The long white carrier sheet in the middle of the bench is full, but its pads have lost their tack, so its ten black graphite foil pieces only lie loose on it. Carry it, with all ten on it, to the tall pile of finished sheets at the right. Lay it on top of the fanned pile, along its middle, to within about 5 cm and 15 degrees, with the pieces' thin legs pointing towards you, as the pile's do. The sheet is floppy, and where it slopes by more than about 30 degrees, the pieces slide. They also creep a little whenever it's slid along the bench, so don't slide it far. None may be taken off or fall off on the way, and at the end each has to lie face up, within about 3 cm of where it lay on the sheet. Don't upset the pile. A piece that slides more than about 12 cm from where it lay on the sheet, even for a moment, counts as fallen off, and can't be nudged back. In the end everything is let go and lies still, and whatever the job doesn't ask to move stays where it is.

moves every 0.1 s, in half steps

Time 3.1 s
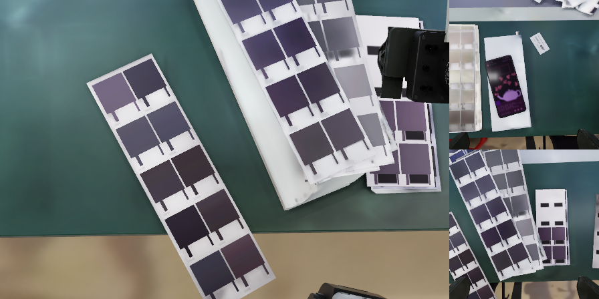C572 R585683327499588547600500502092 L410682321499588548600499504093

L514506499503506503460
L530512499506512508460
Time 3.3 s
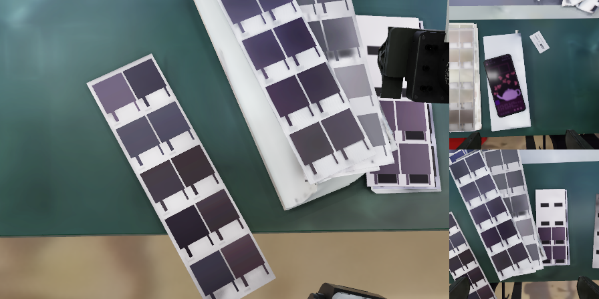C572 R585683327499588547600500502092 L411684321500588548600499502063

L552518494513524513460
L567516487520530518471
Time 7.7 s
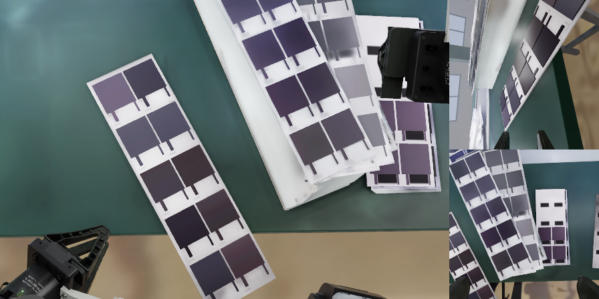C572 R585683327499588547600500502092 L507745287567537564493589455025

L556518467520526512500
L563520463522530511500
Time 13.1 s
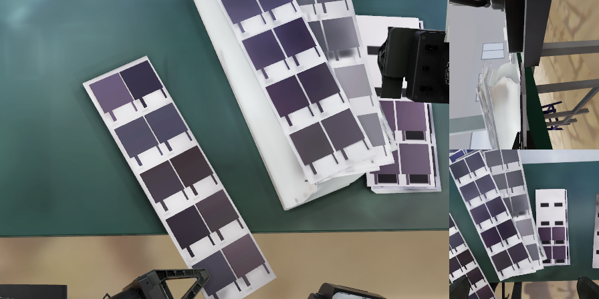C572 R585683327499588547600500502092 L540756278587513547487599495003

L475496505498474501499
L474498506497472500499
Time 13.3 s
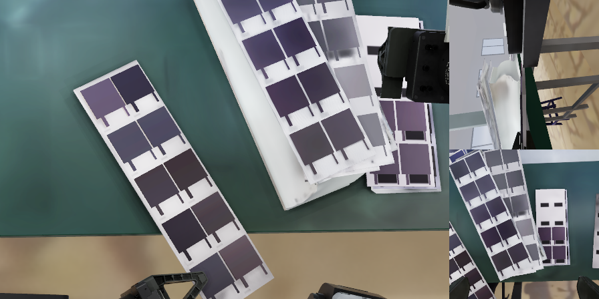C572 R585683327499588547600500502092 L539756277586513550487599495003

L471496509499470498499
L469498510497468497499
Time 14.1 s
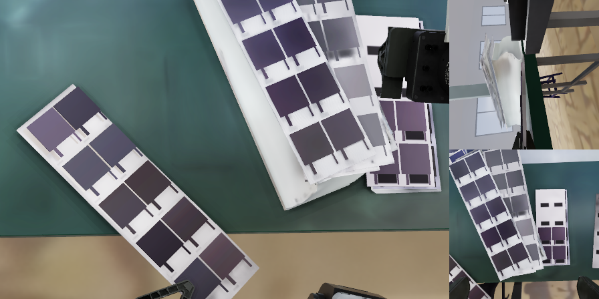C572 R585683327499588547600500502092 L534755274572509569491600495002

L468508508502464496499
L469508510503464497499
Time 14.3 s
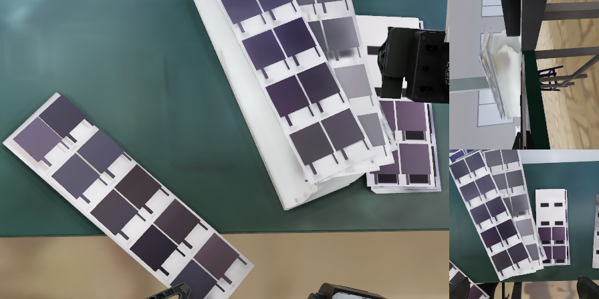C572 R585683327499588547600500502092 L533756274567508574492600496002

L469504510502466496499
L471504509502468496499
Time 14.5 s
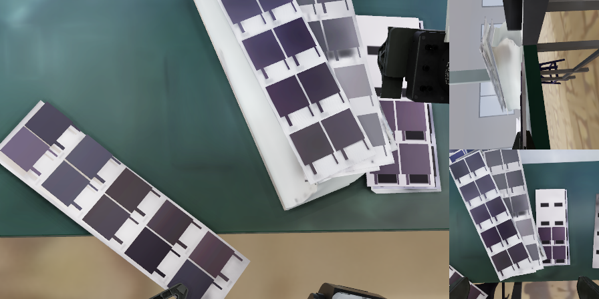C572 R585683327499588547600500502092 L532756273563507578494600497002

L472506507503470497499
L474506509503470497499
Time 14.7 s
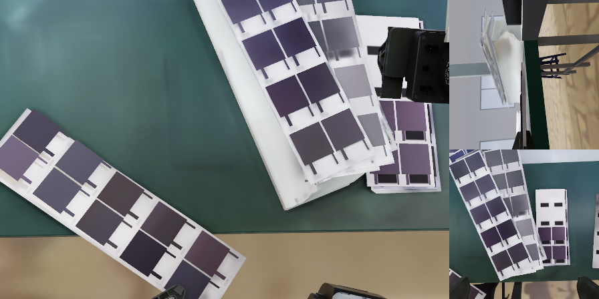C572 R585683327499588547600500502092 L531756273558505581495600497002

L475506508502474499499
L476502509503476500499
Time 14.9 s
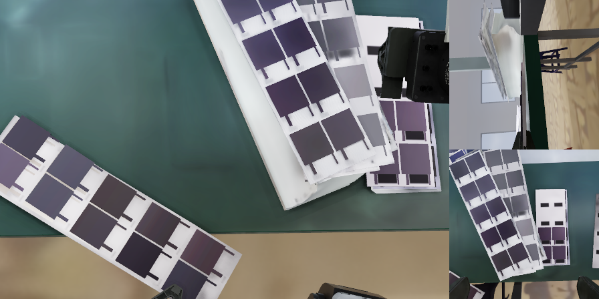C572 R585683327499588547600500502092 L530756273555504584496600498002

L479502507503480500499
L482504507503482500499
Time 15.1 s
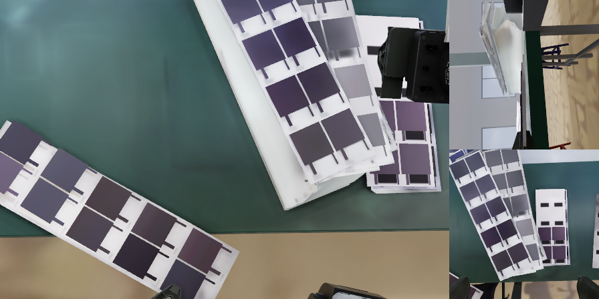C572 R585683327499588547600500502092 L530756273552504586496600498002

L484506506501486502499
L485504504501490502499
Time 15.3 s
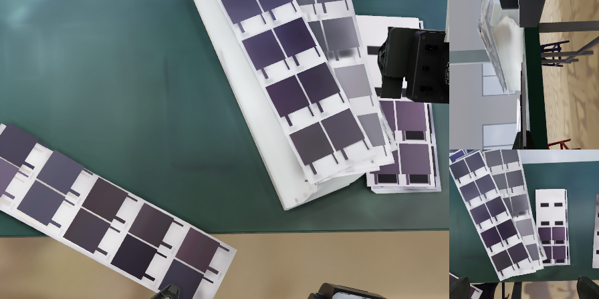C572 R585683327499588547600500502092 L529756274550503586496600498002

L488502505501492502499
L488502505501492502499
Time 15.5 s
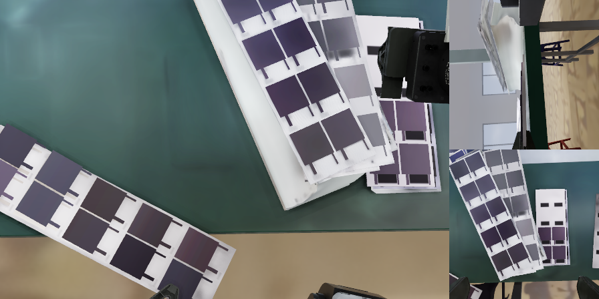C572 R585683327499588547600500502092 L529756274550503587496600498002

L488502505501492502499
L491502505
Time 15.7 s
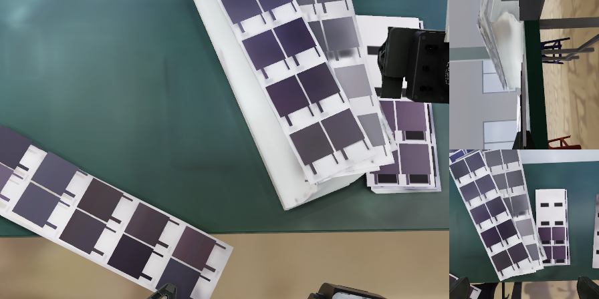C572 R585683327499588547600500502092 L528756274548503588496600498002

L494502502
hold
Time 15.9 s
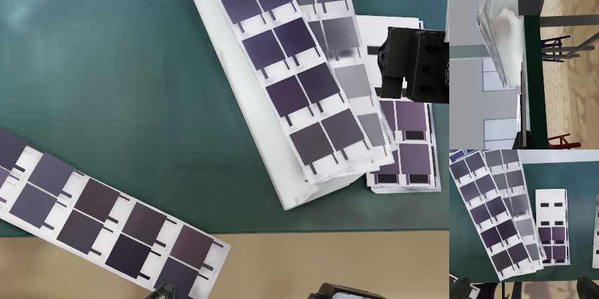C572 R585683327499588547600500502092 L528756274547503588496600499002

hold
hold
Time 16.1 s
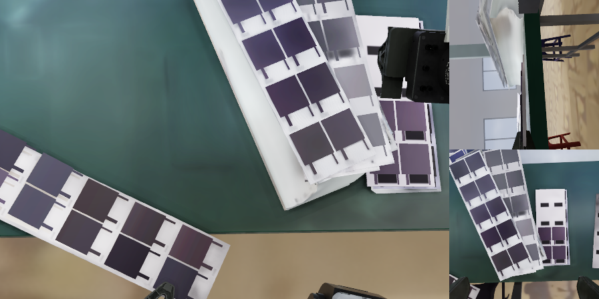C572 R585683327499588547600500502092 L528756274546503588496600499002

hold
hold
L502502499500502500514
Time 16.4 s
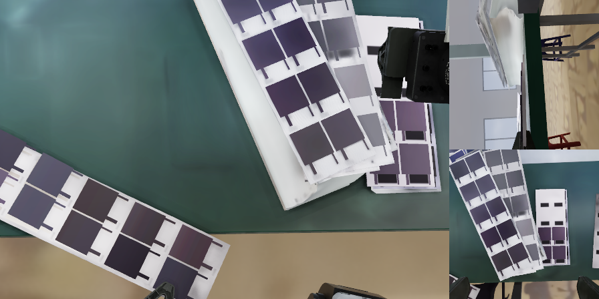C572 R585683327499588547600500502092 L527757274546503589496600499004

L502504499500502500505
L502504499
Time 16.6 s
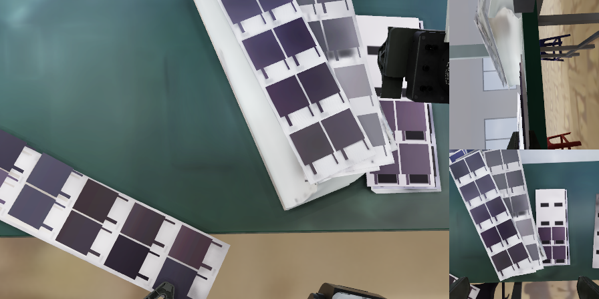C572 R585683327499588547600500502092 L527757274546503588495600499007

L502504499
L503502500499500498511
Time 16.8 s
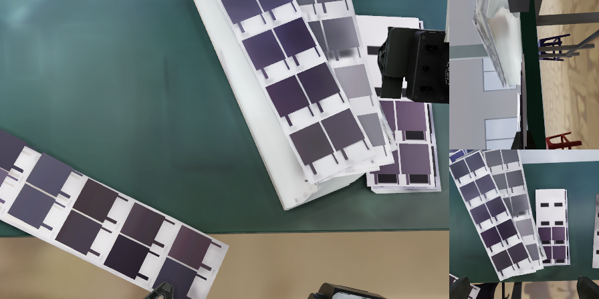C572 R585683327499588547600500502092 L527758274546503588495600499006

L503502500499500498511
L503502500497500497516
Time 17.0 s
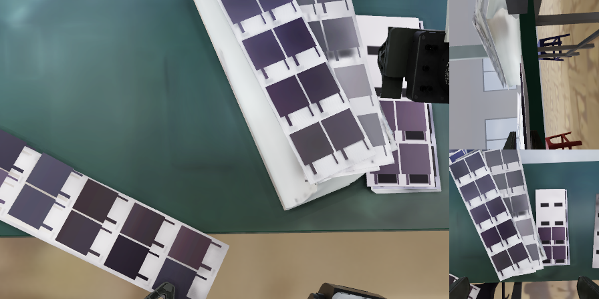C572 R585683327499588547600500502092 L528758274546503588494600499016

L502502499497500497510
L500502500497500497517
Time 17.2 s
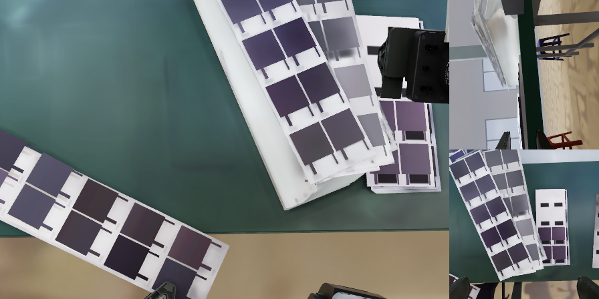C572 R585683327499588547600500502092 L528758274546504589494600499027

L500500500496500495513
L485500507495500497515
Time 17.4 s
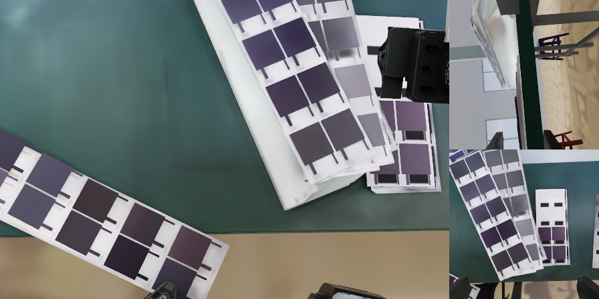C572 R585683327499588547600500502092 L527759274546504589493600499038

L472496513492498496509
L445494525490498498500
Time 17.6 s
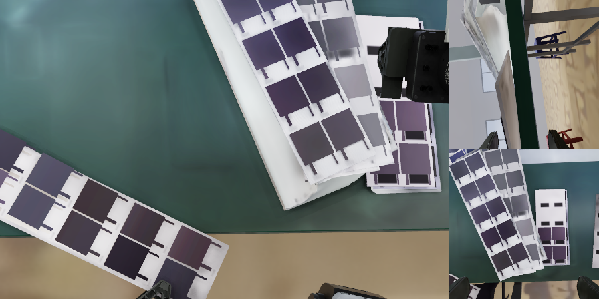C572 R585683327499588547600500502092 L524761275546507589489599498044

L430480532486496493500
L449472526488496489500
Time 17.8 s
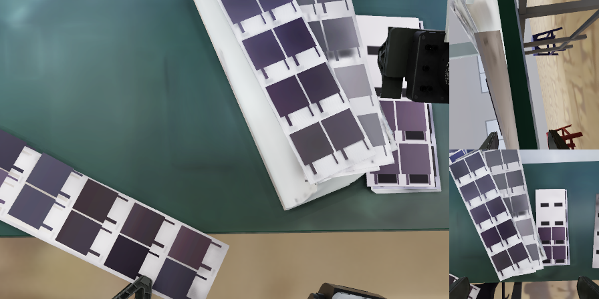C572 R585683327499588547600500502092 L518761276545509589487599496044

L450474534486496486500
L445480537487496490500
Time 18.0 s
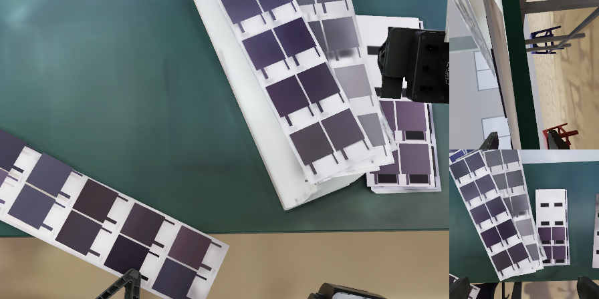C572 R585683327499588547600500502092 L514760278543511589488599494044

L450482534486498493500
L457482530487498490500
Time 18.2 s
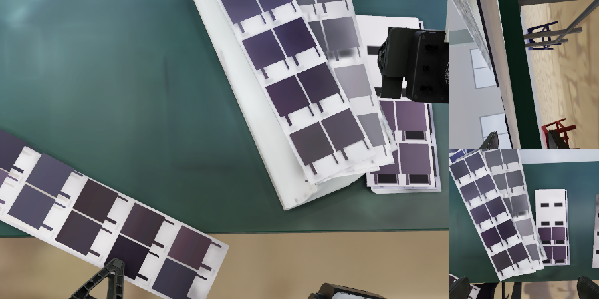C572 R585683327499588547600500502092 L510760281542513590487599492044

L462482526487500490500
L462486526489500493500
